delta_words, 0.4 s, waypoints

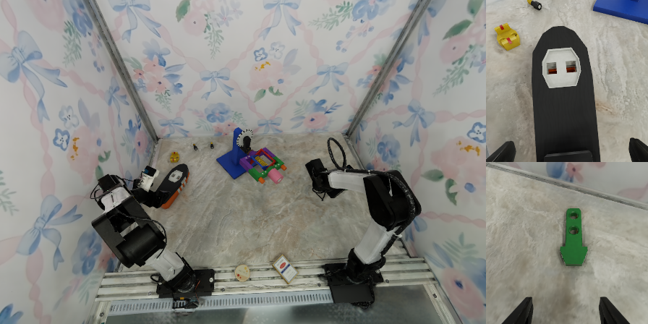R 440 797 498, 70 62 37, 44 4 -90, 54. L -350 741 438, 35 66 67, 89 0 -46, 92. Camera 859, 1 78 62, 100 -1 0

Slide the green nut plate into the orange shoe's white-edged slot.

R right 6 down 2 near 7 tipnear 1 cw 1 tipright 3 close 1 L left 11 down 1 near 14 tipnear 3 ccw 3 tipleft 2 open 1
